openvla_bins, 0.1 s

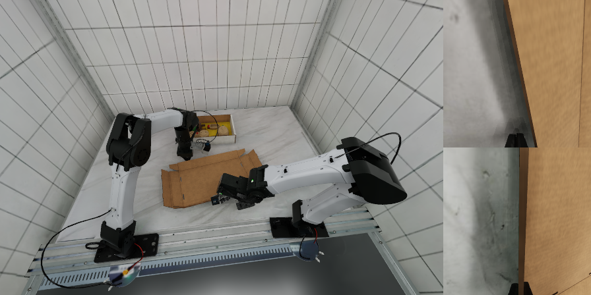R 66 186 693, -11 25 96, -24 -95 22, 2. L -163 58 826, 1 75 67, 8 66 -74, 0. Camera 675, 0 -66 -75

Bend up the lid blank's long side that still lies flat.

129 128 128 130 128 129 0 129 129 124 125 128 128 0
